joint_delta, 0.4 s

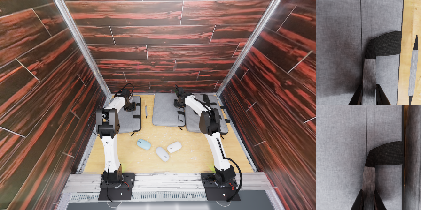R joints 20 145 128 -49 7 22, 556 -126 42, 41 2 -91, -6 -100 -5, 16. L joints 0 131 105 -45 10 -9, 515 280 44, 31 -17 -93, 9 -97 21, 19. Camera -46 59 801, 63 0 -78, -1 -100 -1

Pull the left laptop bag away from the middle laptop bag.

R433502528482481398484 L498501496493502504481
